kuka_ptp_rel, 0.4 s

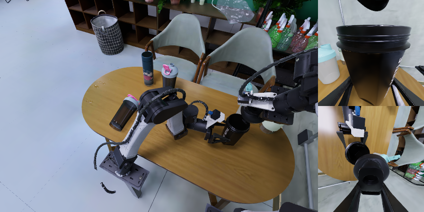R joints 11 86 105 -83 -4 -89, 312 -164 313, 43 15 -89, 88 15 45, 41. L joints -32 123 43 84 49 -3, 312 -112 126, 15 -99 4, -99 -15 1, 77. Camera -119 3 714, 56 28 -78, 46 -89 0

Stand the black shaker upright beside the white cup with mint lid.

R: PTP_REL {A1 -2.85, A2 5.10, A3 0.79, A4 -4.37, A5 1.15, A6 -10.35}
R: GRIP(0.0)
L: PTP_REL {A1 -3.90, A2 5.65, A3 6.54, A4 -3.41, A5 0.62, A6 2.02}
L: GRIP(48.0)
